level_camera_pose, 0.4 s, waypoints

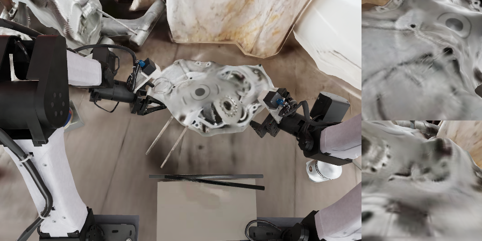R 219 597 288, -64 41 65, 59 -27 76, 92. L -60 610 317, 87 49 6, 25 -33 -91, 58. Camera 684, 0 93 37, 100 0 0
R555649322436541565559473576092 L485652329587549506525467409058

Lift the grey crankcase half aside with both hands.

R543644319425532557552475582092 L490648325593536498514460409057
